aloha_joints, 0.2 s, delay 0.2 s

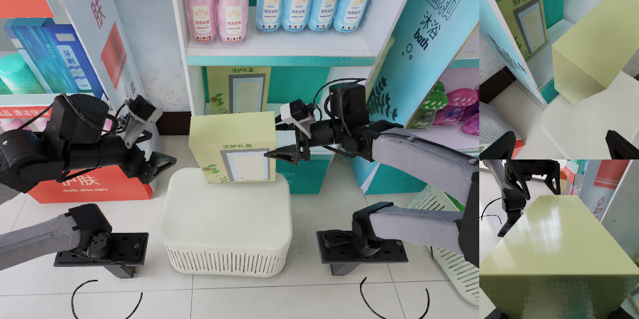R joints 22 58 31 -5 -61 -40, 184 -83 213, 5 97 -25, 99 -1 17, 69. L joints -49 30 42 -48 0 0, 145 160 233, 53 -61 -59, -76 -65 -1, 92. Camera -245 -2 724, 59 -2 -81, -2 -100 2
[-0.862, 0.522, 0.741, -0.834, 0.006, 0.009, 1.00, 0.377, 1.016, 0.541, -0.088, -1.060, -0.693, 0.74]

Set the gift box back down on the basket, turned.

[-0.862, 0.522, 0.741, -0.834, 0.006, 0.009, 1.00, 0.393, 1.027, 0.506, -0.210, -1.154, -0.700, 0.32]
